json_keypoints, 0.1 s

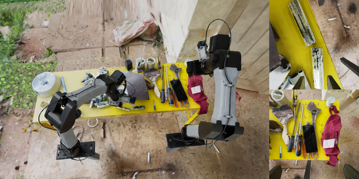R 275 -354 299, 44 0 -90, 2 -100 1, 92. L 224 32 69, -15 -29 -94, -93 37 4, 35. Camera -133 -22 948, 45 -3 -89, -9 -100 -2
{"right": {"points": [221.6, -354.1, 407.1, 273.5, -298.2, 298.7, 275.6, -410.4, 300.0]}, "left": {"points": [242.7, 66.5, 182.7, 198.9, 42.0, 70.3, 249.7, 21.7, 68.3]}}

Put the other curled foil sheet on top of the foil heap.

{"right": {"points": [221.6, -354.1, 407.2, 273.5, -298.2, 298.9, 275.6, -410.3, 300.1]}, "left": {"points": [235.6, 64.3, 187.8, 193.9, 37.3, 75.1, 245.8, 17.3, 74.4]}}
